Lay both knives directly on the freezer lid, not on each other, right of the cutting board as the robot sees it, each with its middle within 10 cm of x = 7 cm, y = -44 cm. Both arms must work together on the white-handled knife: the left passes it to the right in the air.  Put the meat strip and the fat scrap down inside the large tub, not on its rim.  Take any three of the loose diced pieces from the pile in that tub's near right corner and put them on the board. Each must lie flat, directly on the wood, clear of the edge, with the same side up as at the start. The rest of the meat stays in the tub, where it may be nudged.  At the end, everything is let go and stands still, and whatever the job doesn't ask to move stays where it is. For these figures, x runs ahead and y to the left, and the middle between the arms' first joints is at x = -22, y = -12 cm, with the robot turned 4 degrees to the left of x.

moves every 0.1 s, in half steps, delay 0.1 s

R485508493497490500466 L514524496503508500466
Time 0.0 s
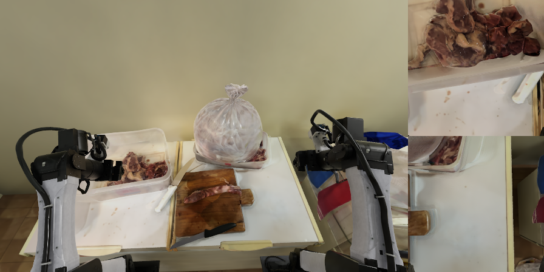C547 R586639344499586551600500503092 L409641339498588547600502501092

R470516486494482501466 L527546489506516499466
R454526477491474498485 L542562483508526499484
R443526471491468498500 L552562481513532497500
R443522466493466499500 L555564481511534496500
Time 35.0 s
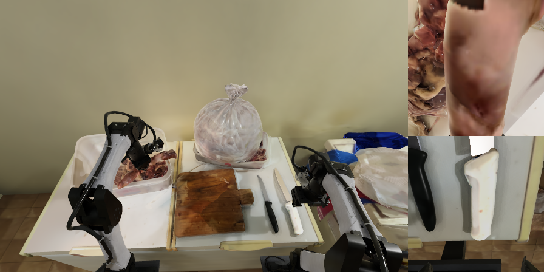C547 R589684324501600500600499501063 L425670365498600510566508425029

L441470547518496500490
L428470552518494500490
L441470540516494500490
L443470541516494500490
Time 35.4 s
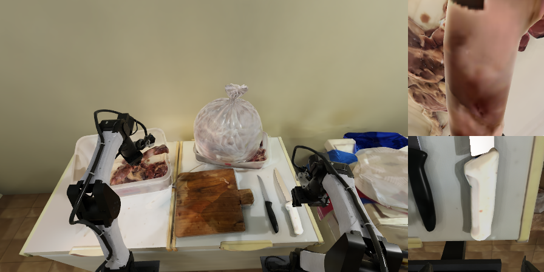C547 R589684324501600500600499501063 L416670371497599513570512429029

L439468546517494501490
L428468552517492501490
L439472536514494501490
L442480532513494500490
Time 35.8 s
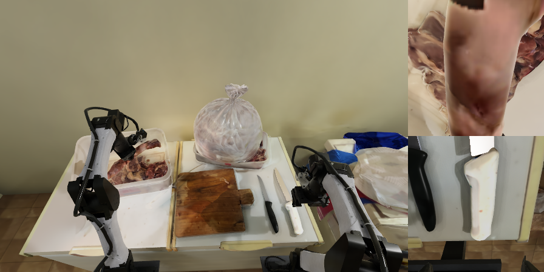C547 R589684324501600500600499501063 L406670378495598517573515433029

L438486537513492500490
L431490546513490500490
L445488532511492499490
L461508519507490498490
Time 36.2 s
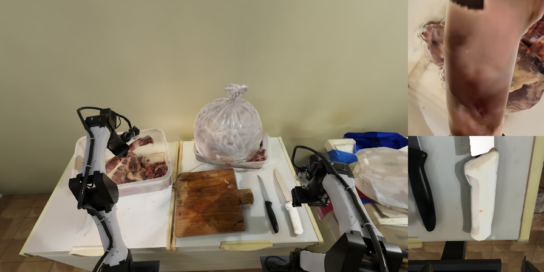C547 R589684324501600500600499501063 L396673384493598519577517438029

L474524515505490497490
L476544516504486495490
L483536504499488494490
L486544499492486494490
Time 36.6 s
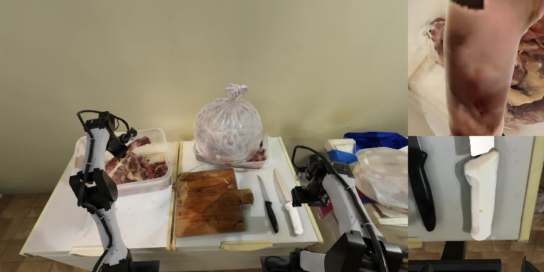C547 R589684324501600500600499501063 L392681387493598518579517441029

L488550498488484493490
L493560499486484491490
L493542499491486492490
L493526499492488494490
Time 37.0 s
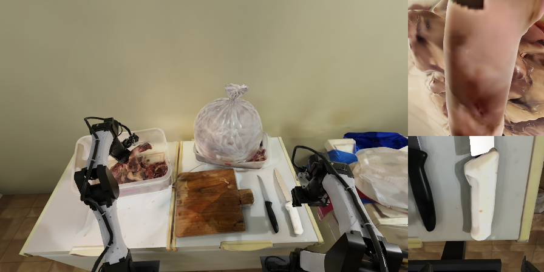C547 R589684324501600500600499501063 L392693387495600508583509444029

L492514501494490495490
L491514505494492495490
L491510508498494496490
L491500508503494497490
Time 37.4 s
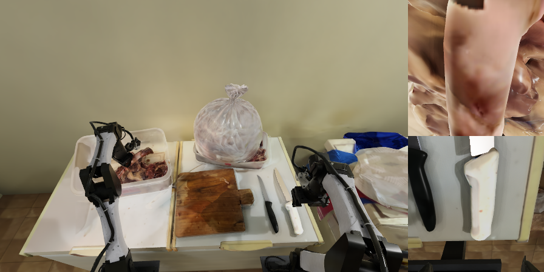C547 R589684324501600500600499501063 L392701386497600500584502446029

L491490508504494498490
L491488508504494498490
L490492510504496498490
L489494507
